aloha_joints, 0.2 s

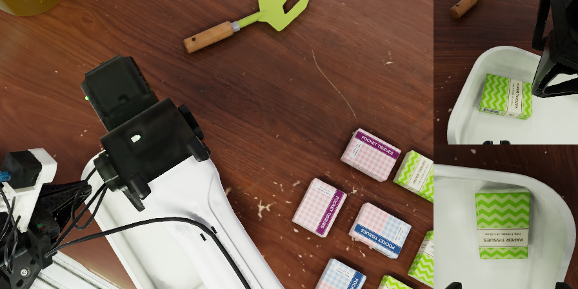R joints 61 129 119 -73 0 -8, 219 109 105, 4 10 -99, 93 -35 0, 59. L joints -89 21 17 -49 -53 -64, 137 179 117, 80 -34 -49, -24 -93 27, 4. Camera 157 -6 760, 18 10 -98, 49 -87 0
[-1.552, 0.363, 0.295, -0.852, -0.922, -1.123, 0.04, 1.070, 2.243, 2.076, -1.273, 0.004, -0.135, 0.60]

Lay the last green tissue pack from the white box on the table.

[-1.552, 0.363, 0.295, -0.852, -0.922, -1.123, 0.04, 1.076, 2.258, 2.079, -1.262, -0.006, -0.126, 0.60]
